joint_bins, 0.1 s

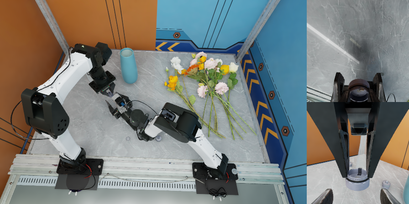R joints 64 134 62 81 17 -9, 296 183 125, 68 72 15, 71 -70 11, 59. L joints -16 99 93 -81 8 -61, 302 193 162, -1 -14 -99, 71 -70 9, 22. Camera -139 -12 837, 51 0 -86, 3 -100 2

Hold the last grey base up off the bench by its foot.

128 128 128 128 128 128 162 128 128 125 130 128 128 26
